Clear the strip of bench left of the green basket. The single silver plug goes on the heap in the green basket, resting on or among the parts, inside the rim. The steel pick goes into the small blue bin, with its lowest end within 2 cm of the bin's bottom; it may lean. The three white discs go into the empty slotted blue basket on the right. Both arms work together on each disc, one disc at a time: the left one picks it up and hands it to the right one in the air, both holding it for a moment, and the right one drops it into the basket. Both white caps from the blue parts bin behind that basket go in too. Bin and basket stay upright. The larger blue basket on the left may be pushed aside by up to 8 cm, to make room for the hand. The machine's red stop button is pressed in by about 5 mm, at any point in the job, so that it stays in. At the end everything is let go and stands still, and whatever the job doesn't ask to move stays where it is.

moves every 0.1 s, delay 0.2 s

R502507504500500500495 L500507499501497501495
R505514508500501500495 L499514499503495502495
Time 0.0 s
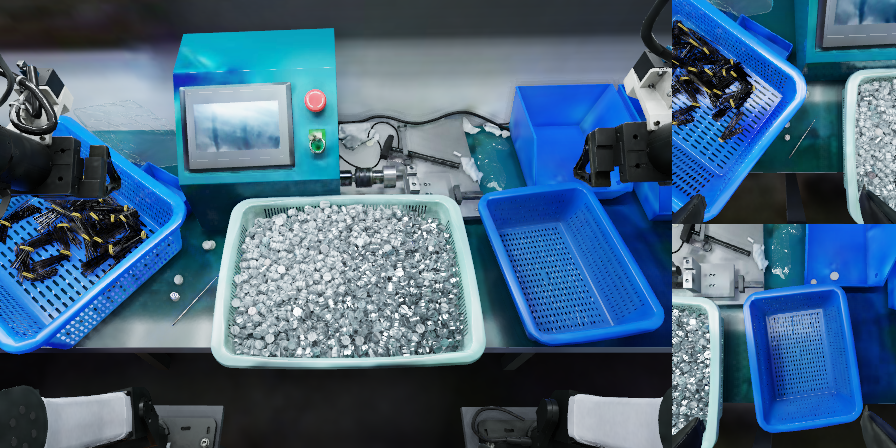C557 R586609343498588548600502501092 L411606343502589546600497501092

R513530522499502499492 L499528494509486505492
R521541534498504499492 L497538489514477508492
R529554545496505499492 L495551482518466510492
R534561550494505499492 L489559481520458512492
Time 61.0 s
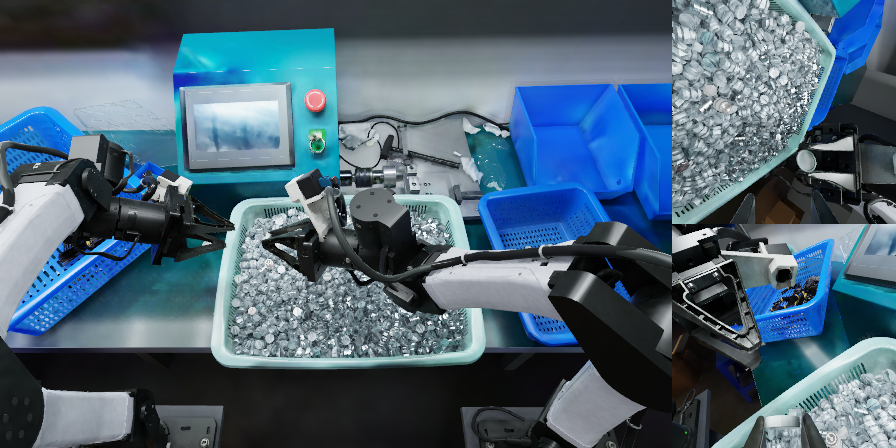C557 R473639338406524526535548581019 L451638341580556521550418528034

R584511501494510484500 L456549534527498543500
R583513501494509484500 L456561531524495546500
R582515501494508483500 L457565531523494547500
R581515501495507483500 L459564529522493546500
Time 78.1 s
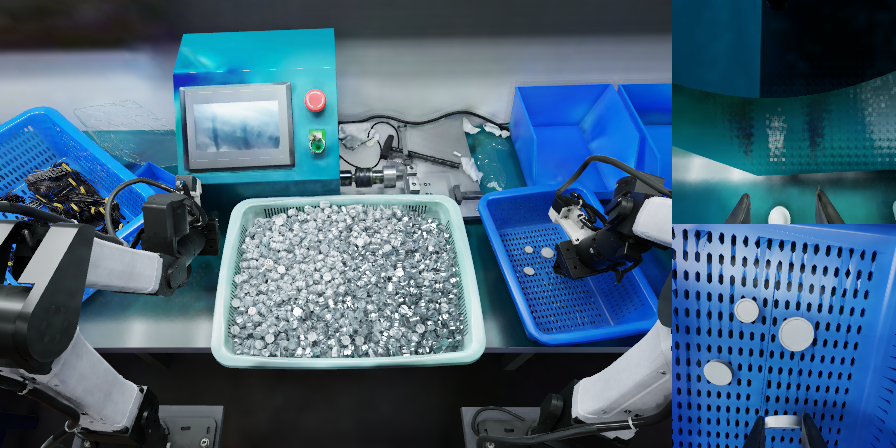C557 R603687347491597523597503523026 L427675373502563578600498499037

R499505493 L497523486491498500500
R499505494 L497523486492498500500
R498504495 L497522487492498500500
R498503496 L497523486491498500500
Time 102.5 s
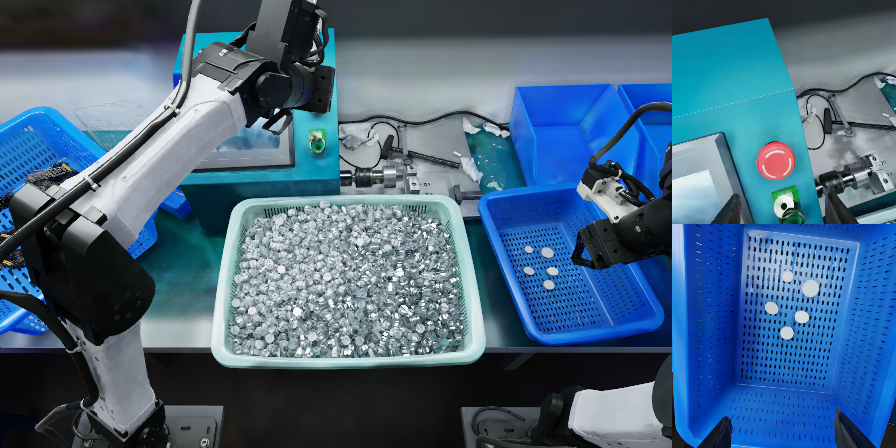C557 R598655336490597521597505524059 L485611397520562575597498476049

L500507500
L500506500
L500505501
L500503501
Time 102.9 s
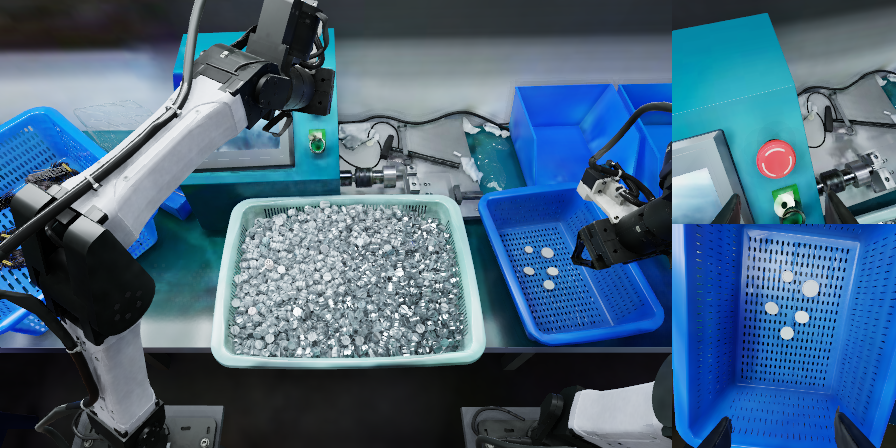C557 R598655336490597521597505524059 L485613397520563575597498476049

L501503501
L501503501
L500503501
L500502501
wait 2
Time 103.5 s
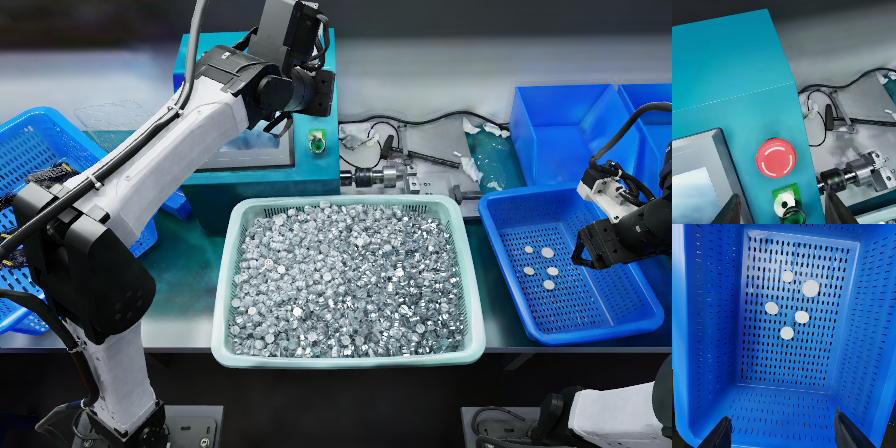C557 R598655336490597521597505524059 L485614397520564574597498476049

hold
hold
hold
hold
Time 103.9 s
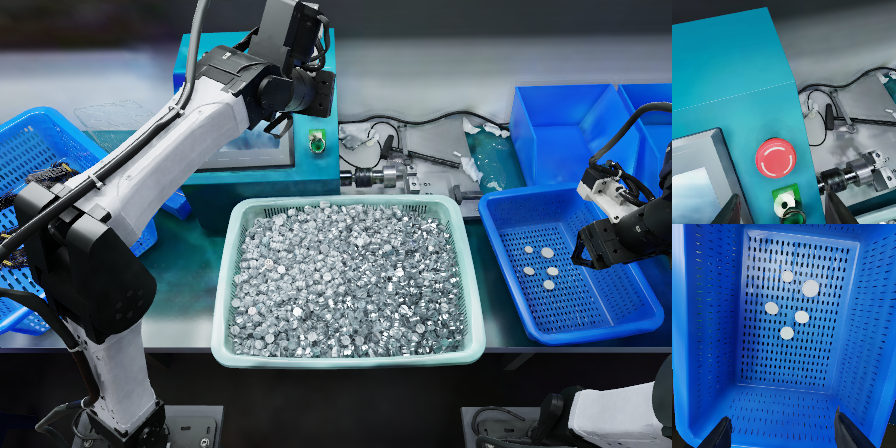C557 R598655336490597521597505524059 L485614397520564574597498476049

hold
hold
hold
hold
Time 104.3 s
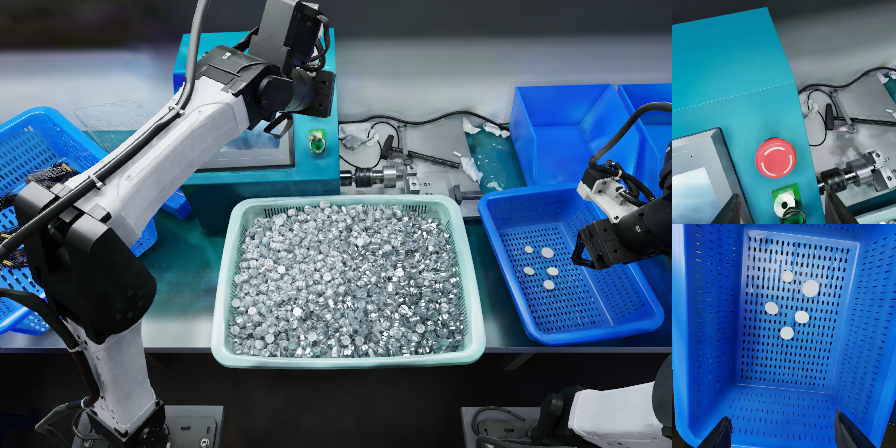C557 R598655336490597521597505524059 L485614397520564574597498476049

hold
hold
hold
hold
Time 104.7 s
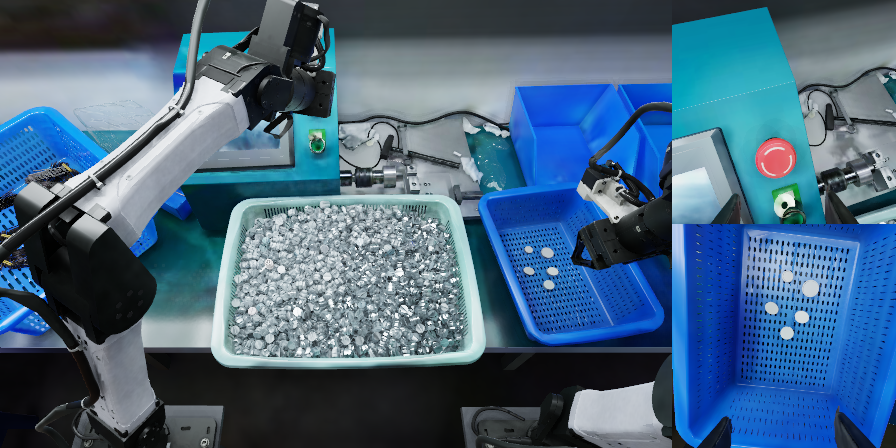C557 R598655336490597521597505524059 L485614397520564574597498476049

done
